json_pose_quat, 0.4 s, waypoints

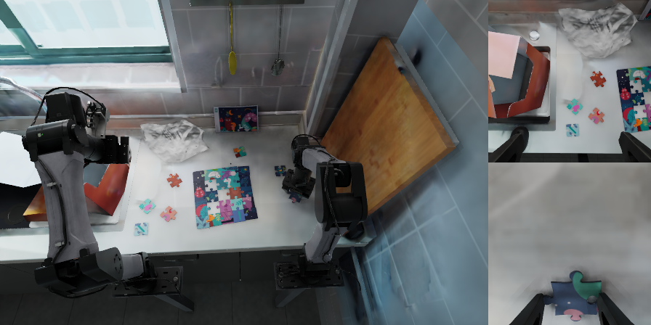R 279 -248 13, -1 0 -100, -47 -88 1, 52. L 272 301 313, 49 2 -87, 1 -100 -2, 92. Camera -163 -34 919, 54 -3 -84, -4 -100 1
{"right": {"position": [0.279, -0.248, 0.013], "rotation": [0.003, 0.971, -0.240, -0.005], "gripper": 0.052}, "left": {"position": [0.272, 0.301, 0.313], "rotation": [0.010, -0.968, -0.002, -0.251], "gripper": 0.092}}

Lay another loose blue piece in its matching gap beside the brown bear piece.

{"right": {"position": [0.288, -0.182, 0.072], "rotation": [0.000, 0.987, -0.161, -0.006], "gripper": 0.047}}
